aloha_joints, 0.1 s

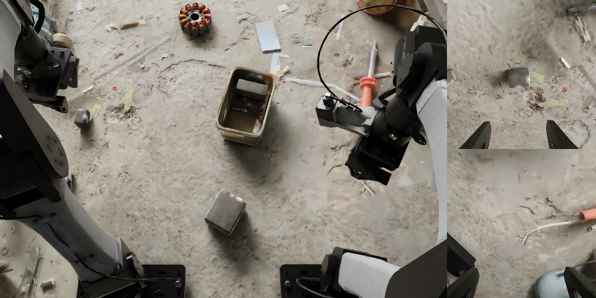R joints -13 79 65 -77 0 -72, 214 -237 149, -1 0 -100, 86 -50 -1, 89. L joints 22 114 97 -74 0 -60, 349 328 119, -1 -2 -100, 99 -15 -1, 58. Camera -2 9 724, 36 1 -93, 0 -100 -1
[0.379, 1.988, 1.697, -1.293, 0.008, -1.040, 0.62, -0.220, 1.382, 1.137, -1.339, 0.002, -1.263, 0.96]

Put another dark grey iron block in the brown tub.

[0.387, 1.984, 1.662, -1.247, 0.000, -1.026, 0.63, -0.220, 1.382, 1.137, -1.339, 0.002, -1.263, 0.97]
